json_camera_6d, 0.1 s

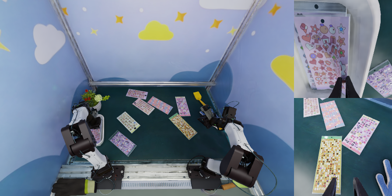R 379 143 848, -45 -5 89, 81 -44 38, 28. L -361 217 880, 9 62 78, 97 -21 6, 8. Camera 893, 1 -64 -77
{"right": {"position": [0.379, 0.143, 0.848], "rotation": [-0.371, -0.898, -0.236, 0.815, -0.436, 0.382], "gripper": 0.028}, "left": {"position": [-0.361, 0.217, 0.880], "rotation": [-0.203, -0.752, 0.627, 0.975, -0.214, 0.059], "gripper": 0.008}}

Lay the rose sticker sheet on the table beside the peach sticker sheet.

{"right": {"position": [0.379, 0.143, 0.848], "rotation": [-0.371, -0.898, -0.236, 0.815, -0.436, 0.381], "gripper": 0.028}, "left": {"position": [-0.369, 0.203, 0.856], "rotation": [-0.203, -0.749, 0.631, 0.975, -0.217, 0.057], "gripper": 0.001}}
